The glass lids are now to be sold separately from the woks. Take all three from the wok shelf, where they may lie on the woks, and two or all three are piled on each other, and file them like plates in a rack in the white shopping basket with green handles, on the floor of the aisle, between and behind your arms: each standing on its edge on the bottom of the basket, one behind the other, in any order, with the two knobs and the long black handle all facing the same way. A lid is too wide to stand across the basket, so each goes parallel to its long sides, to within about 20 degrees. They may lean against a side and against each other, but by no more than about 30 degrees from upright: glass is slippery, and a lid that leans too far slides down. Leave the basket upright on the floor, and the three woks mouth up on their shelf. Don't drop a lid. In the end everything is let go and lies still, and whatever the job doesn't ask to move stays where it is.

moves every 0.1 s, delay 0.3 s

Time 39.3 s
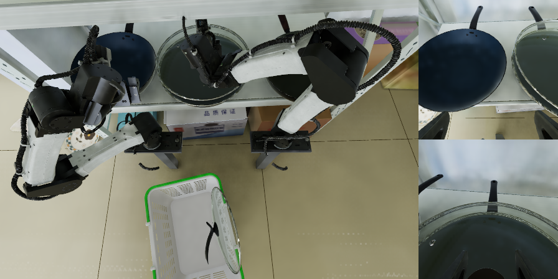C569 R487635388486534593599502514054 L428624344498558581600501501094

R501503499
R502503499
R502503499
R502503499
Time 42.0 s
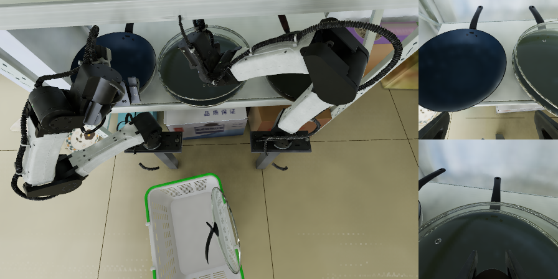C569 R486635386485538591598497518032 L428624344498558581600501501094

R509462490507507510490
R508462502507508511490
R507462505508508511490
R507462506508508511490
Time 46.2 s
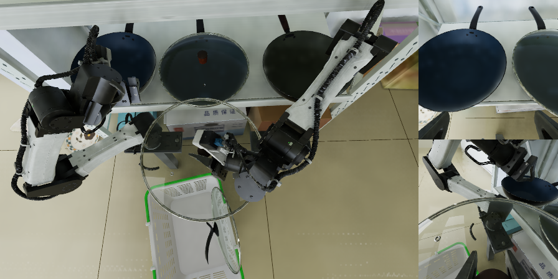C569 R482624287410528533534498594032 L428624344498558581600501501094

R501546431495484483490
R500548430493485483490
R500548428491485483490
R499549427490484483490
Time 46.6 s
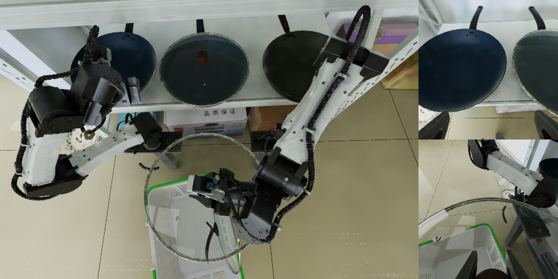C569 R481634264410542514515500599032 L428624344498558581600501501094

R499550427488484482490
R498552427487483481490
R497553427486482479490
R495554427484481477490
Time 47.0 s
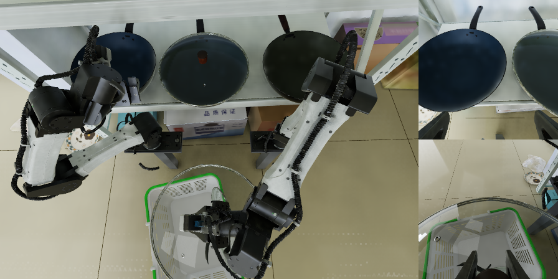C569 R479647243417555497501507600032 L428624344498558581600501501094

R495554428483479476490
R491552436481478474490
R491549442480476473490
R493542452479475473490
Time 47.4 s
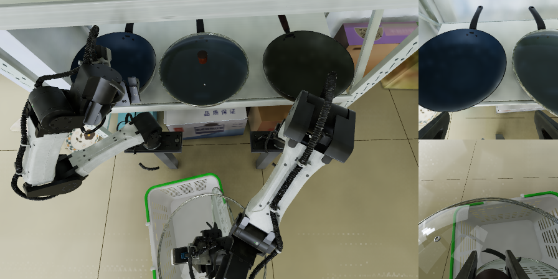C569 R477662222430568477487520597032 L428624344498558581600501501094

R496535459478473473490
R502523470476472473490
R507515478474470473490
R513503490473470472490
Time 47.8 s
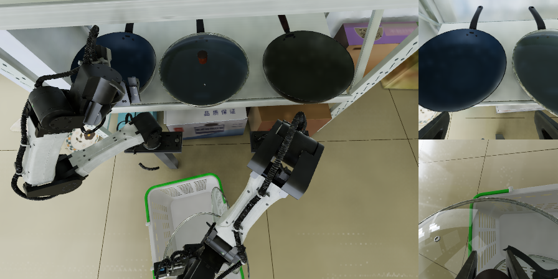C569 R469676209451576457481538590032 L428624344498558581600501501094

R518495497472469471490
R527485508470469470490
R536478516469468469490
R547473524470469468490
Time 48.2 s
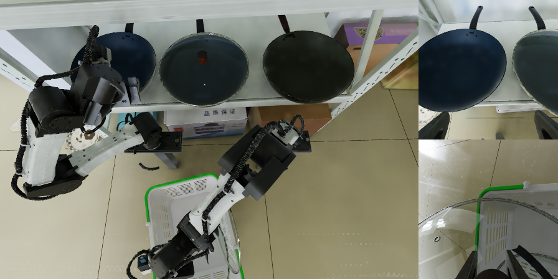C569 R462681209473574439477557579032 L428624344498558581600501501094

R556469528470470467490
R562466525472472468490
R566463523473475469490
R564467513478478472490
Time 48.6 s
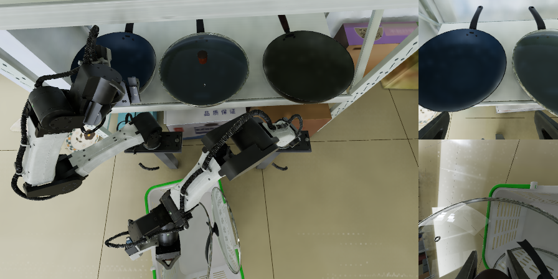C569 R458676219495561421476576560032 L428624344498558581600501501094

R559469506481482475490
R552469500483485477490
R548469499484487478490
R547471499485487479490
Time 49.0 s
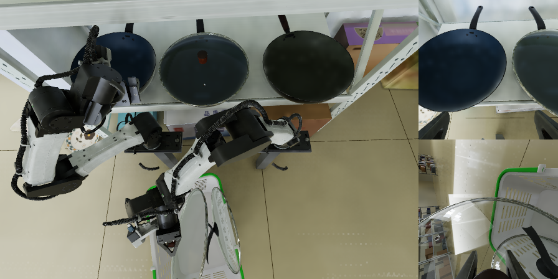C569 R462674225507553416477583551032 L428624344498558581600501501094

R546471500485487479490
R543473499485488479490
R537476498486489480490
R532480497487490483490
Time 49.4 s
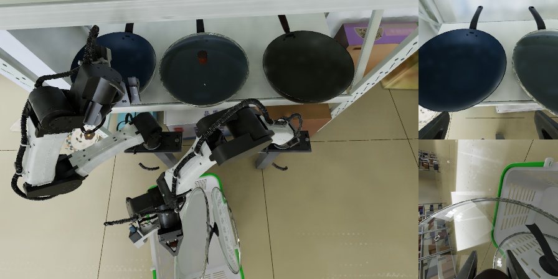C569 R465673225511551415477585548032 L428624344498558581600501501094

R527483497488491485490
R522484497489493487490
R517484497490494490490
R514485496490494492490
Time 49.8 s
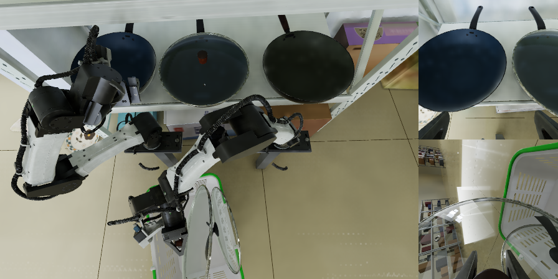C569 R469670226517548414482588545032 L428624344498558581600501501094

R511486496492495494490
R508488497493496495490
R505490497494497496490
R503493498495498498490
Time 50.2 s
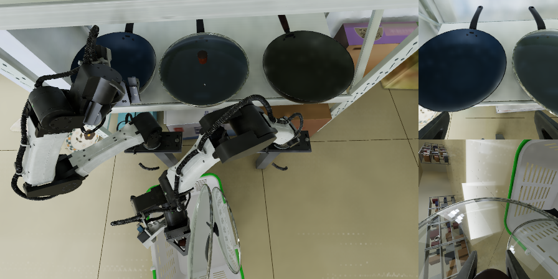C569 R473669225522543413486590541032 L428624344498558581600501501094

R501495498497499499490
R500498499
hold
hold
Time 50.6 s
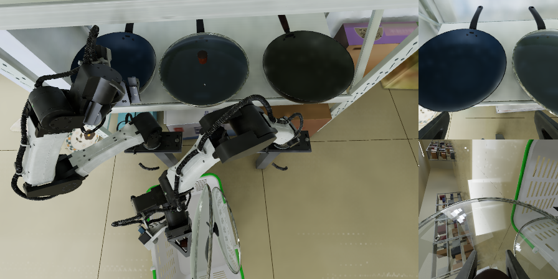C569 R475667225526537411489593536032 L428624344498558581600501501094

R498500500
R496510500500498501490
R493520500501495500490
R494538500501495500490
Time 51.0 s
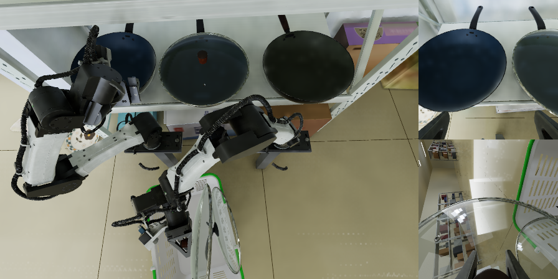C569 R475666225527537411489593535032 L428624344498558581600501501094

R495558500501497499490
R502581504503498496490
R504592506504499495490
R504594506503500497490
R502589505
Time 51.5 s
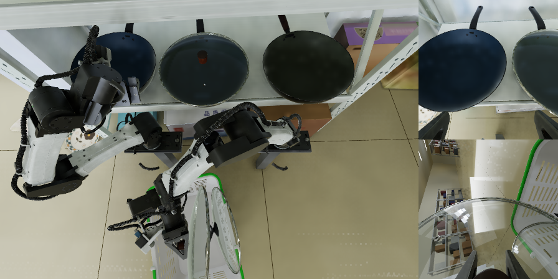C569 R472670223529536411485593533032 L428624344498558581600501501094

R500583503
R500579503
R503573503
R508568505
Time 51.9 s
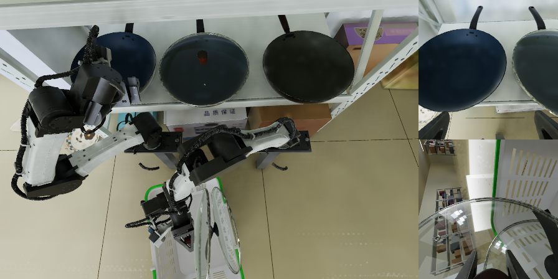C569 R475697224531537412489593535032 L428624344498558581600501501094

R512562506
R514558506
R514552506
R513548506502500498490
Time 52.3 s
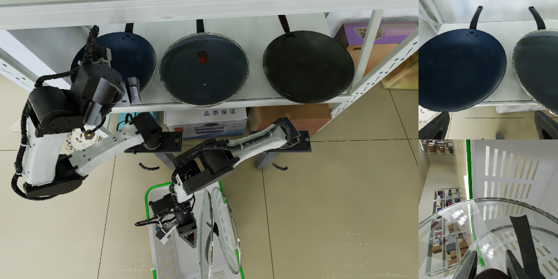C569 R475711224530536412486593534032 L428624344498558581600501501094

R511543506503500498490
R511540506503500497490
R512537506503500497490
R513535507503500497490
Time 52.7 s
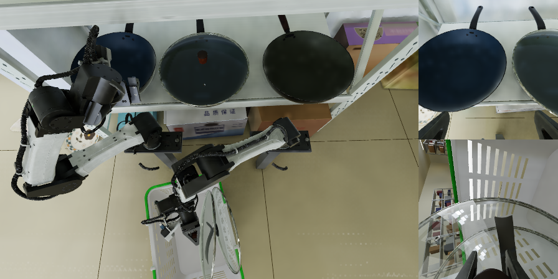C569 R476721225529536411485593533032 L428624344498558581600501501094

R513533508503500496490
R514531508504500496490
R514529508504500496490
R514528508504500496490
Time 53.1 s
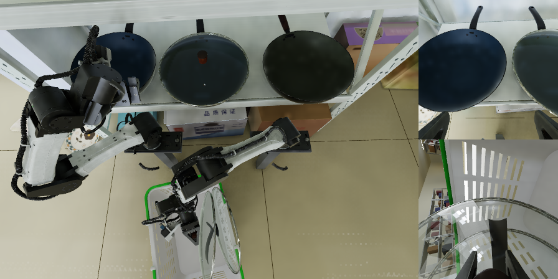C569 R475723225529536411484593532032 L428624344498558581600501501094

R514528508504500496490
R514528508504500496490
R514526508503500496490
R512521507503500496490
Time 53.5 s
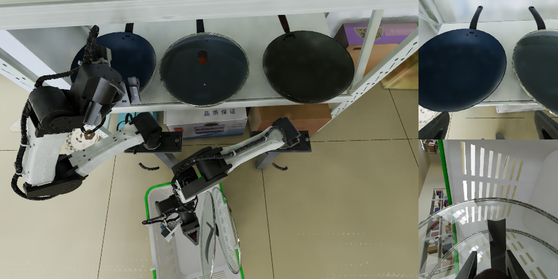C569 R475724225529536411484593532032 L428624344498558581600501501094

R507512504
R501503501
R501502501
R501502501
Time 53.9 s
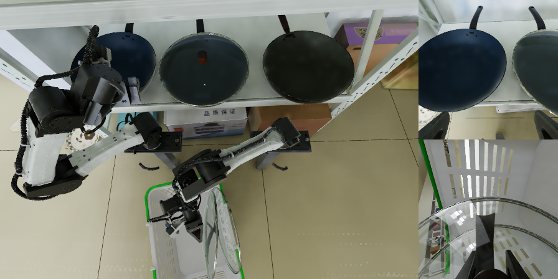C569 R479730226530536412488593534032 L428624344498558581600501501094

R501502501501501500540
R501502501501501500540
R501503501502501500540
R499509502505502502522
R498510503506502502516
R499510503506502502507
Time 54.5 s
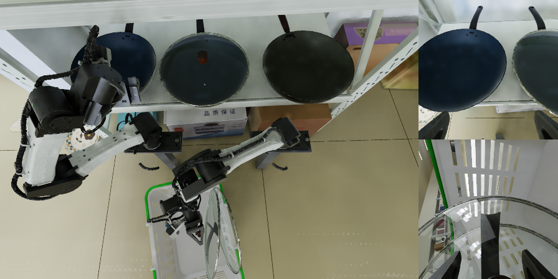C569 R479728226532532411489595531071 L428624344498558581600501501094

R499509503505502502500
R499508502504501502500
R500506502503501501500
R501503501
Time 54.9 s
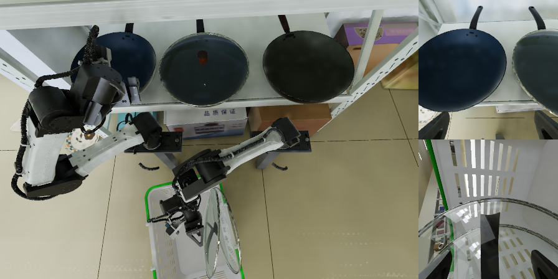C569 R479729226531533411489594532090 L428624344498558581600501501094

R501500500500500500500
R501497504501500499500
R500494508503500499500
R498488519508501499500
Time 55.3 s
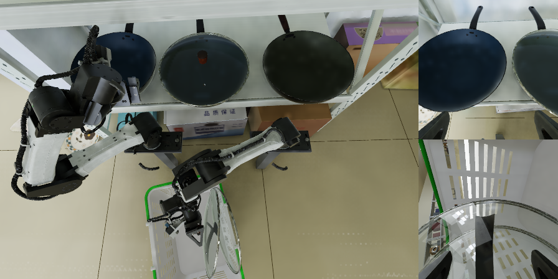C569 R478730226530537412488593535090 L428624344498558581600501501094

R494481527511501500500
R486467540520503501500
R480459550527503503500
R481457533533505508500
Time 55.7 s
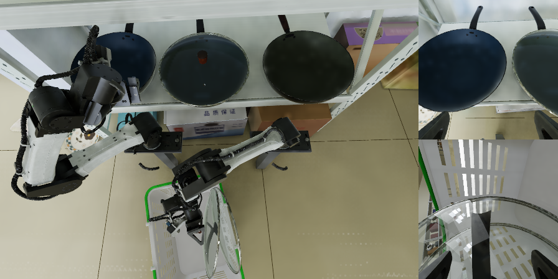C569 R479729229530542414488591540090 L428624344498558581600501501094

R484459511536505513500
R495467493537508515500
R503474482537513516500
R508479485535519517500
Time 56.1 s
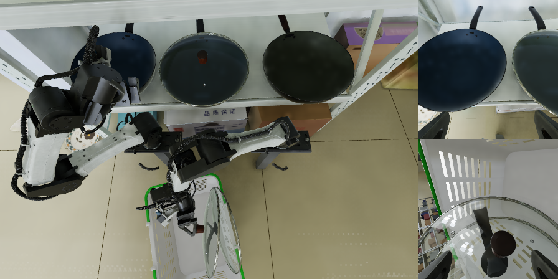C569 R469715239518566427482575563090 L428624344498558581600501501094

R504478491533523520500
R500473499530527524500
R499466504527529528500
R503459517525531530500
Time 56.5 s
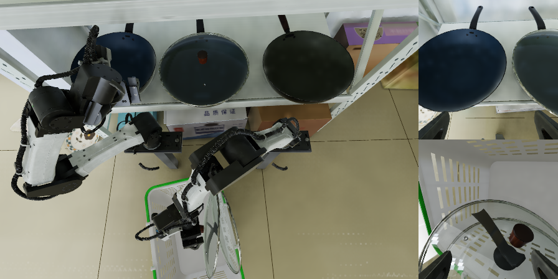C569 R476707231502589454477545586090 L428624344498558581600501501094

R505455527524532531500
R506450550523533531500
R505446567522535531500
R502446586521534528500
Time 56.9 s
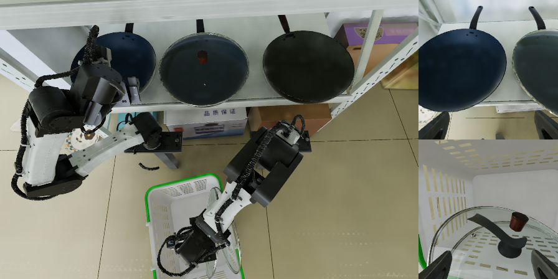C569 R482696229470593478487518597090 L428624344498558581600501501094

R498445593519533527500
R493448597518531524500
R492450598517529521500
R488451600516528519495
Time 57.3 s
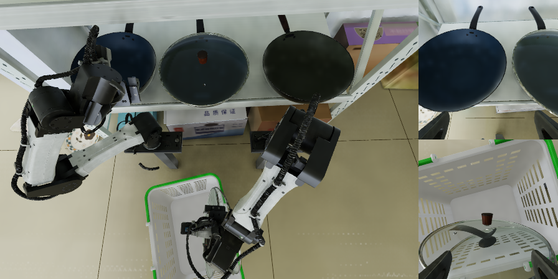C569 R486683243448585502508503600090 L428624344498558581600501501094

R487451600516527517495
R489452599516526515494
R492454597516525514500
R496458596516525512494
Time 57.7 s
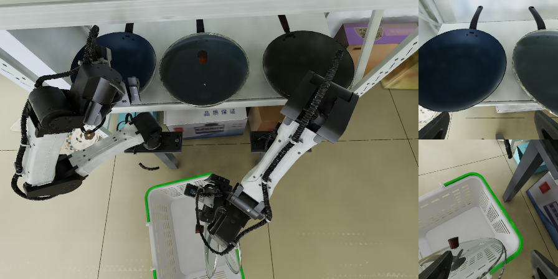C569 R483668273437572530538496592086 L428624344498558581600501501094

R500460593516524510500
R503461593516525508494
R507462593516525506500
R511464593516526505495
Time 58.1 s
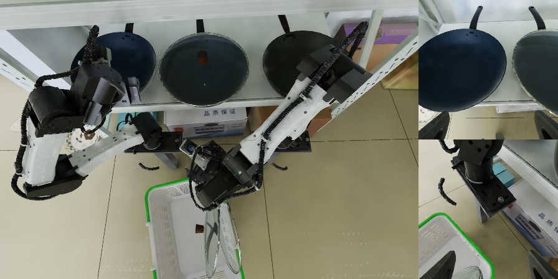C569 R479657297438562549560497580080 L428624344498558581600501501094

R513466591516526505500
R515467589515527506495
R516467588514527507500
R517468581513525508494
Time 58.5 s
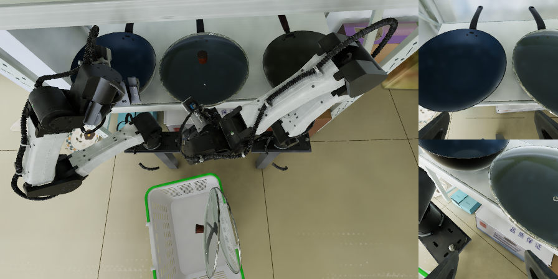C569 R480647326452553570581496559074 L428624344498558581600501501094

R517469575512524508500
R515473560511519506500
R512476549510516506500
R506482530508510504500
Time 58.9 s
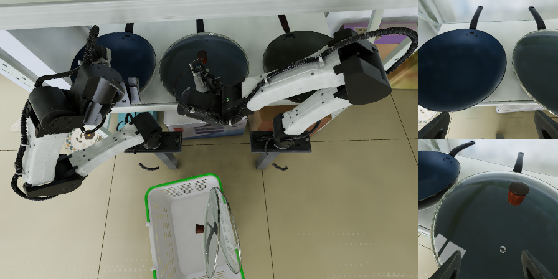C569 R486640356475543587596498529067 L428624344498558581600501501094

R502486517506506502500
R499490509505503501500
R500491507504503500500
R501492507504504500500
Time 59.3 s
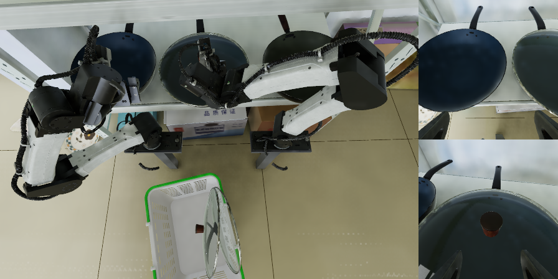C569 R489637367482539591598501519066 L428624344498558581600501501094

R501493507504504500500
R501493506504504501500
R500493504503503501500
R500493503
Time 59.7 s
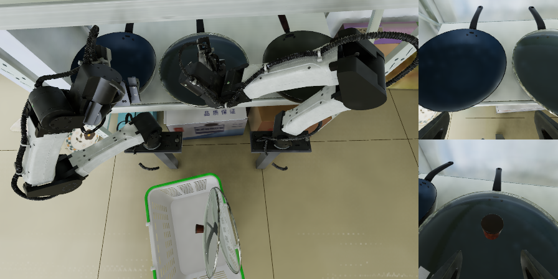C569 R489636368483537591598500518066 L428624344498558581600501501094

R499495502
R499497501
hold
hold
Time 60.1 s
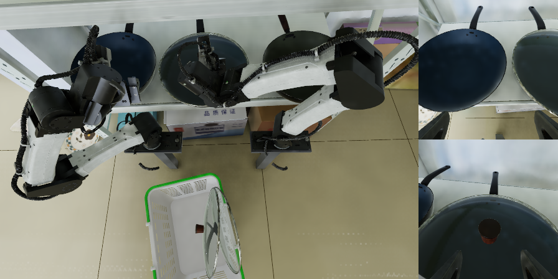C569 R489635369485535593599500516066 L428624344498558581600501501094

hold
R498507511
R496513522
R494520532
R491526533498496500500
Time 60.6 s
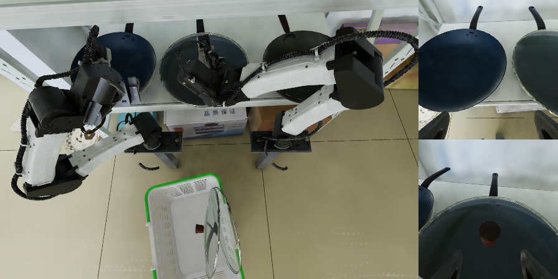C569 R489634370486534593599500515066 L428624344498558581600501501094

R490527529498494501500
R489526525498493501500
R489521517499493501486
R490517511499493501486
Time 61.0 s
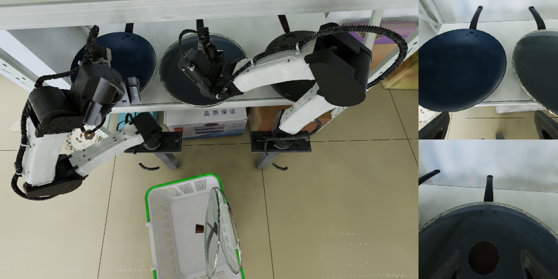C569 R489638381491533594600499510066 L428624344498558581600501501094

R492512504499493501493
R495510499498494501500
R497510496498495501500
R498511495497496500500
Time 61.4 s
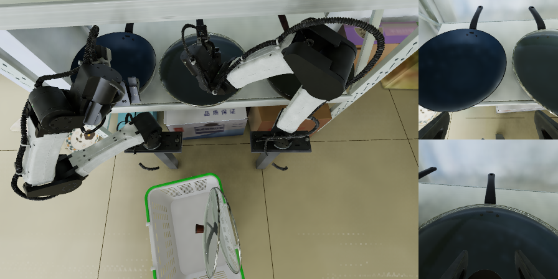C569 R487643388490533594599499511053 L428624344498558581600501501094

R499512495497496500500
R499512495497496499500
R499511495497496499500
R499507497
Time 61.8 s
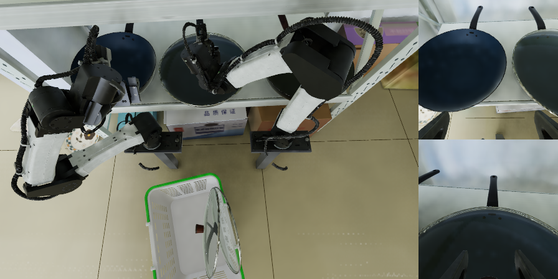C569 R487642388487533594599501513053 L428624344498558581600501501094

R499503498
R500502499
R501502499
R501502499
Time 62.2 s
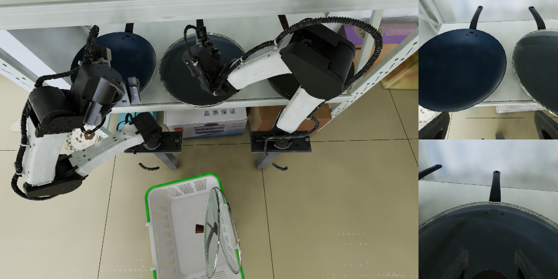C569 R486644387485534593599501516053 L428624344498558581600501501094

R502502499
R502502499
R502502499
R502502499
R502502499
R502502499
R502502499
R502502499
R501502499
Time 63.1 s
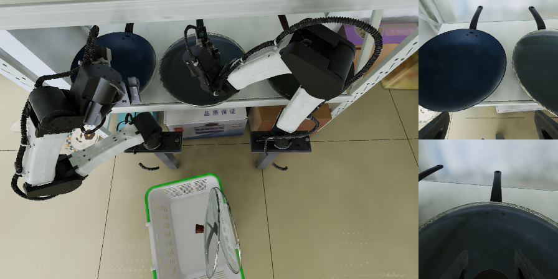C569 R486645387484534593599502516053 L428624344498558581600501501094

R502502499
R502502499
R502502499
R501502500
R501502500500501499460
R501502500500501499460
R501502500500501499466
R502502500500501499469
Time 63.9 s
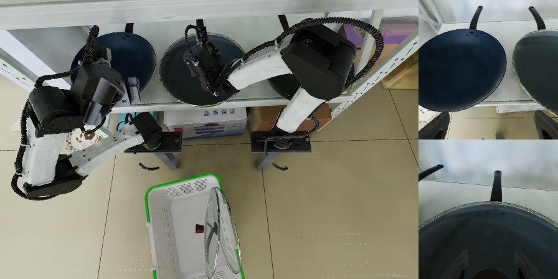C569 R486644387484534592599502517035 L428624344498558581600501501094

R502502500500501499469
R502501500500501499469
R502486501
R501471502
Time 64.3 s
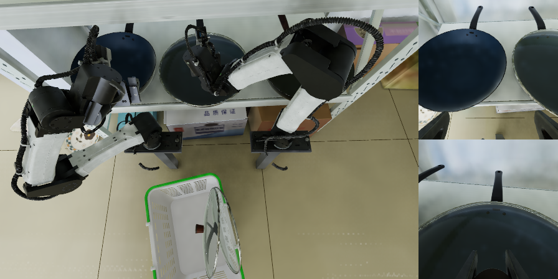C569 R486644387483535592599502517032 L428624344498558581600501501094

R502462499
R500453498
R499451492504501501490
R498451487506501503490
R495452491508502507490
R492453497510502509490
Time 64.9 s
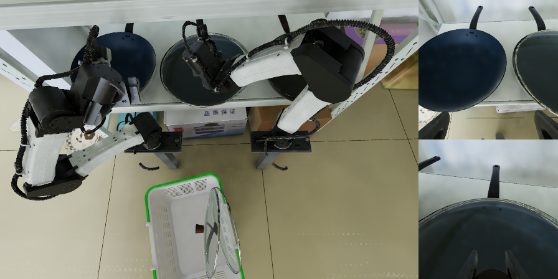C569 R489644385486543589598496517032 L428624344498558581600501501094

R490454504510502510490
R489454506510502510490
R489454506511502510490
R488453506511501510490
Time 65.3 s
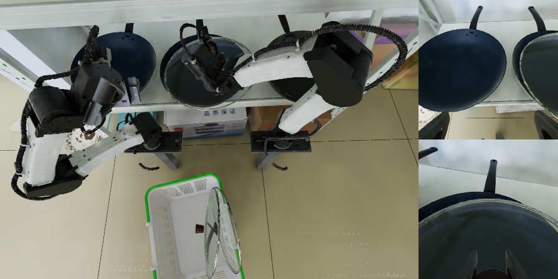C569 R491643381488545589598493517032 L428624344498558581600501501094

R489455506511501510490
R489458507509501511490
R491463508508503514490
R492468508507503514490
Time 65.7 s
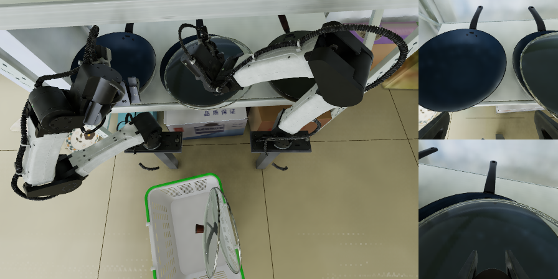C569 R490642381488544589598491518032 L428624344498558581600501501094

R495477506506503513490
R496486505504502511490
R495492504503502509490
R495494503502501507490
